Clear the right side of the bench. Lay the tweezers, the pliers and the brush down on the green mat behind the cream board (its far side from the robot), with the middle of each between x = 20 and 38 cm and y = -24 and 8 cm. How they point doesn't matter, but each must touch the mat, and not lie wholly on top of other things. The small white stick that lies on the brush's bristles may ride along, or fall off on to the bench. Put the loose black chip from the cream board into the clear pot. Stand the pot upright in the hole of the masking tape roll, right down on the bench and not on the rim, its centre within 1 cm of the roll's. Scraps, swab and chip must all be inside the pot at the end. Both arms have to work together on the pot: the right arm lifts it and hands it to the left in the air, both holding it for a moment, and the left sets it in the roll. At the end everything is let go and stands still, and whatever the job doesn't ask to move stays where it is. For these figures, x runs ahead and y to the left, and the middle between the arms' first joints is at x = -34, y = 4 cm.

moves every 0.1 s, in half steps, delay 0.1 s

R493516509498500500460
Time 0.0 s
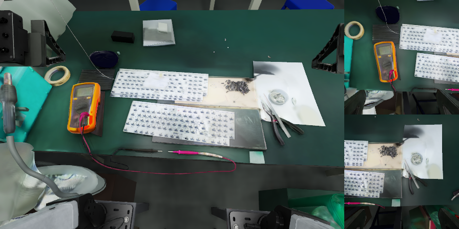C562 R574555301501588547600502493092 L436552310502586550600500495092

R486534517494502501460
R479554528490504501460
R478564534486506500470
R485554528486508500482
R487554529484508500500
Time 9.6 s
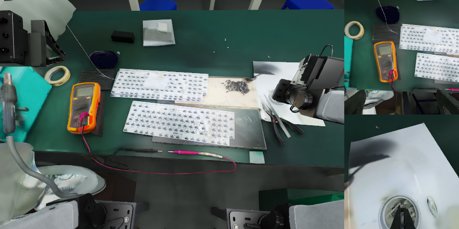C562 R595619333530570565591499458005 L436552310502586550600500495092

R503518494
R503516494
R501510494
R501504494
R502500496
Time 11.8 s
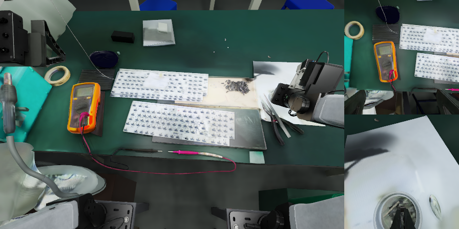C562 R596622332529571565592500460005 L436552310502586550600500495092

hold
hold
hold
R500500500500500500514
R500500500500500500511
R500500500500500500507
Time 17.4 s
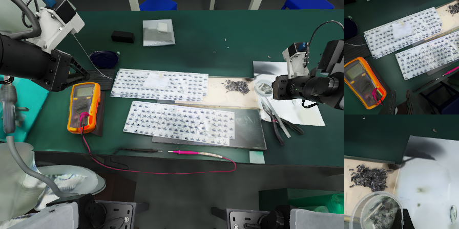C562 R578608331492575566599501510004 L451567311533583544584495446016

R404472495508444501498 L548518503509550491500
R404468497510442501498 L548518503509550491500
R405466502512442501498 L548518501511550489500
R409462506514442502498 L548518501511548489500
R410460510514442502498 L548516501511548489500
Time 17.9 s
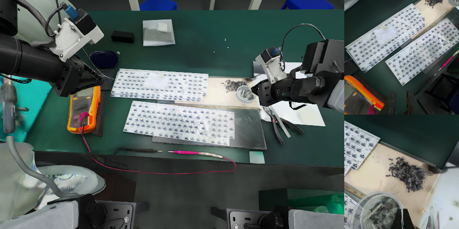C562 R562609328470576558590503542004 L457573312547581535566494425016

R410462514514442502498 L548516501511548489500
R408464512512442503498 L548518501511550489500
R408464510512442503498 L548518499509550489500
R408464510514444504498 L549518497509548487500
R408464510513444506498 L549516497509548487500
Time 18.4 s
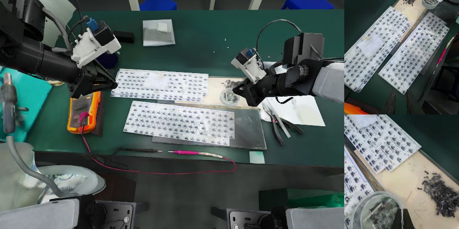C562 R546609328451576544571505570004 L463578313557579523543494410016

R405466508513444506498 L549516495511548487500
R404466510513444506498 L549516497511548487500
R399466507513444506498 L551516498511546487500
R399466507513444508498 L552516500511546487500
R397466505511446507498 L554516500512544485500
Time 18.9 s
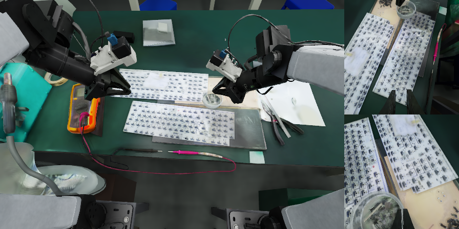C562 R529609327439575525543505590004 L471585313564576507517495402016

R397466505511448507498 L552514502512542485500
R417468505513460508498 L544504503511532487500
R417468505511466507498 L546506505511522489500
R415470503509470507498 L549508507509514489500
R411470502507472509498 L550514504505508491500
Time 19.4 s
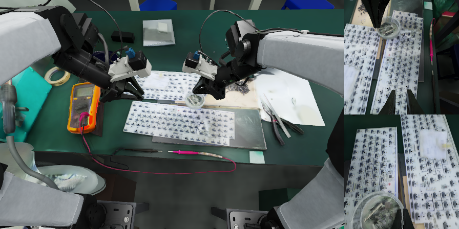C562 R513608327434574508517504599004 L478591312567574496496499400016

R420472499505480509498 L543522495497504492500
R434472501503488508498 L537522492493500491500
R443472504503494506498 L533518492493500491500
R449472506503498506498 L529514491493500493500
R459474508503500506498 L525510493493500493500
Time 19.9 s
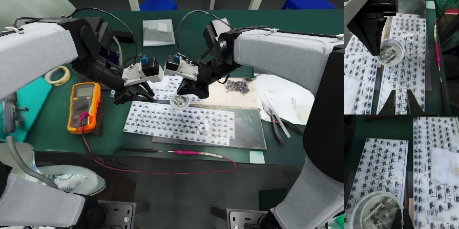C562 R501608326432573502505503600004 L484596313567574497493502400016

R465474506501502506498 L523508494495498493500
R467476506 L521508494495498493500
R467476506 L521506492495500493500
R467478506 L521506494495500493500
R467478506 L521506494495500493500
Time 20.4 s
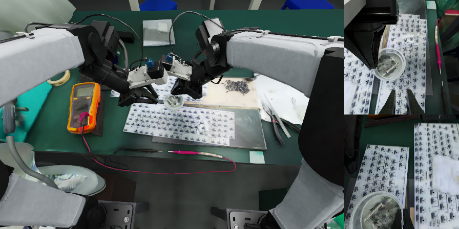C562 R496607326431573502505503600004 L487598313568574496493501400016

R471476509 L519506494495500493500
R477476510 L517504494495500493500
R481476510 L513502493495500493500
R485476510 L513500493495502493500
R485476510 L513498493497502494500
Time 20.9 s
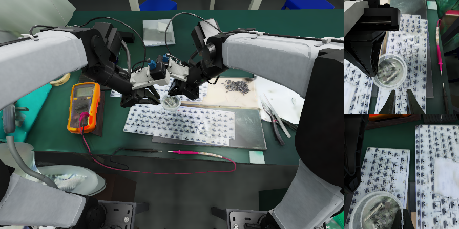C562 R494607326431573502506503600004 L488599313568574496494501400016

R487480507 L513498495497502494500
R492488503 L511496495497500494500
R496494500 L506498497
R498496500 L504500498
hold
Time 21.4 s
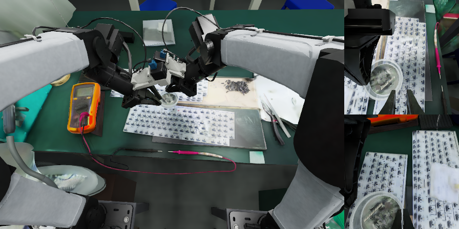C562 R492605327430572503506502600004 L489599312569572495493499400016

hold
hold
hold
L508508499
L516516498
L515514496
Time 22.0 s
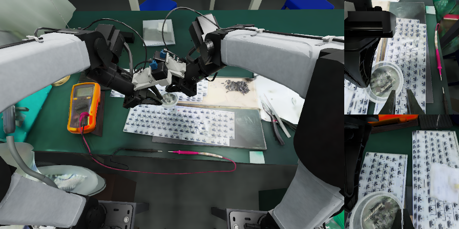C562 R492605327430572503506502600004 L490599312570571495493500400016

L511516495
L510514499
L510516499
L510514499
L506512499
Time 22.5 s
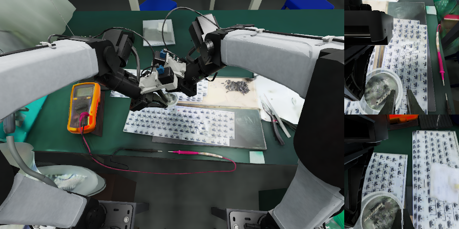C562 R492605327430572503506502600004 L493602312571571495493500400016

L506512499
L508514499
L506512501
L502508500
L498504502
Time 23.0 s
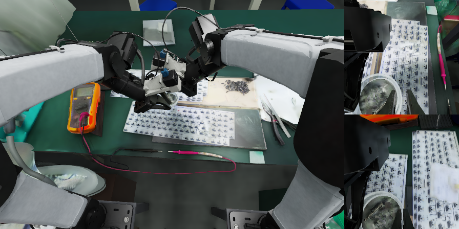C562 R492605327430572503506502600004 L496604311571570494493499400016

L496504502
L496504502
L496504502
L498502502
hold
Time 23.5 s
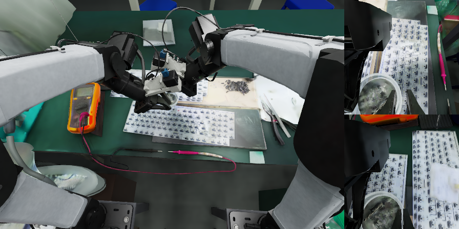C562 R492605327430572503506502600004 L495604311570571495493499400016

L498500502502500502485
L498500500502500500485
L498500498500502500495
hold
hold
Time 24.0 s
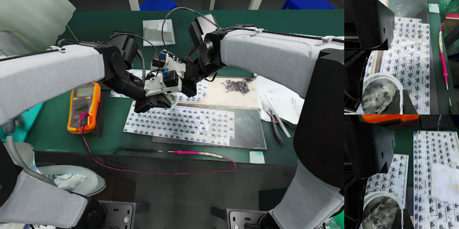C562 R492605326430572502505502600004 L495605312570572495493500400005

hold
hold
hold
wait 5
R500498502500500500521
R500500500500500500521
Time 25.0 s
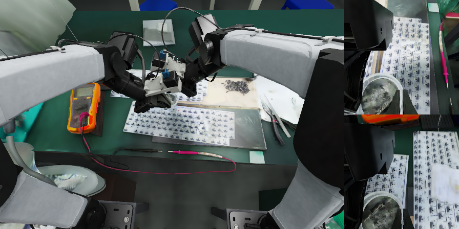C562 R492605326430572502505502600007 L495605312570572495493501400005

R500500500500500498513
R502504496 L502496502
R502504496 L504496502
R502504498 L502496502
R510496497
R516490498
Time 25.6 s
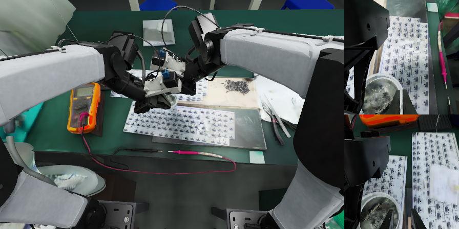C562 R492604327430571503506503600023 L495605311569572495493500400005

R524478499
R534466502
R546456501508498501500 L481494508500492500496
R552448500512498503500 L458492515498484500496
R559452494511498505500 L433490523498474500496
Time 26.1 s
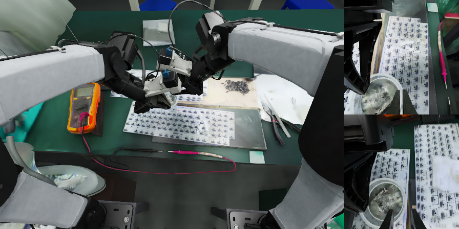C562 R498603325432573500508507599023 L494605312570572495494499400005

R562462489511498505500 L419488527500468500496
R550476485508498503500 L430486518500472500496
R553494476504504500500 L430486514500470502496
R558510464500510500500 L426490514498466502496
R552514466498510500500 L434492511498468502497
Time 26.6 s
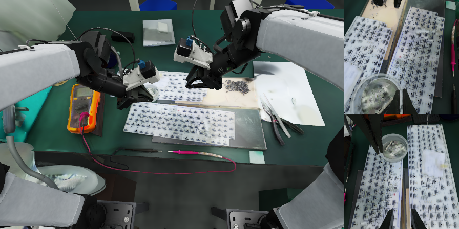C562 R509596325432573507511502599023 L480603318569572508513499401005

R556512470498516498500 L430492510498464504496
R560514470498518496500 L424492516498460504496
R549516473496516496500 L438494515500468504497
R551518475496520496500 L434496517497464506497
R555522472494524495500 L430496516497460506497
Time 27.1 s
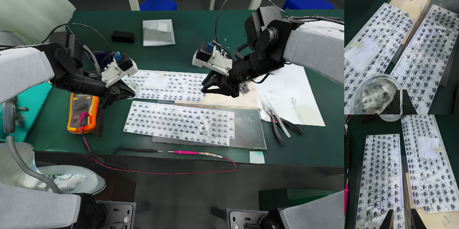C562 R520597322433573515522500598023 L467602321566572522535496406005

R566524467491530493500 L413494521497452508497
R568522469493532493500 L411494522497448508497
R566522469493532491500 L411496520495448508497
R566526467491532493500 L411496518493446505497
R564526469491532493500 L411496518493446505497
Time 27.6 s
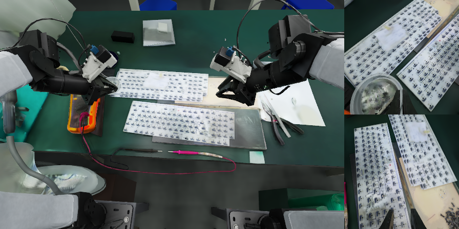C562 R532598318439575526539500592023 L452600327556573539561496421005

R564528471491532493500 L413496519495446506497
R562528471491532493500 L413496519495444506497
R562528471491532493500 L411496518493444505497
R560528468491532493500 L411496518493442505497
R560528468493532493500 L409494522493442505497
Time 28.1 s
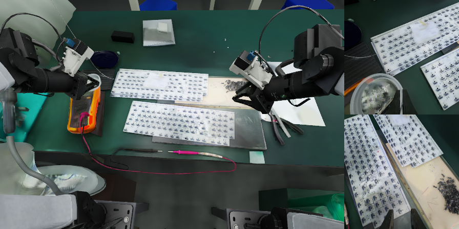C562 R544599315448577536557500582023 L436599332540575553583495444005

R560528468493534493500 L407490526495442508497
R562528467491534493500 L404488532495442508497
R562530467491534493500 L399486539497440508497
R564532467491532493500 L399488543497440508497
R564532467491532493500 L397492543495438508497
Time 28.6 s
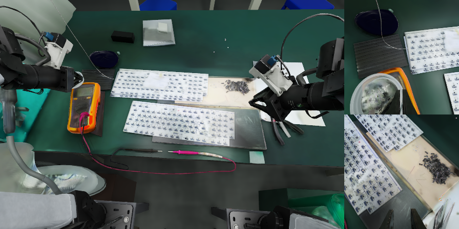C562 R557600312459579545573498568023 L422598337521577560596494474005

R564532467491532493500 L396490547497438508497
R566532465491532495500 L394488551497438508497
R568532463491532495500 L394488553497438510497
R548530469492522495500 L416488535499452510497
R546528469492520495500 L419490537499454510497
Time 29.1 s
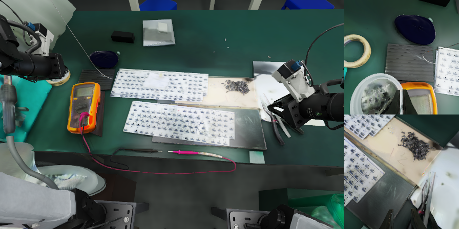C562 R570602308472581551585497552023 L408598347501579561600495505005

R554530466492522495500 L414488547499452510497
R548530469492520497500 L423488544499458508497
R544534469492516497500 L429494544497456508497
R544538469494514497500 L430494551497454508497
R542542468492512497500 L432492555499456510497
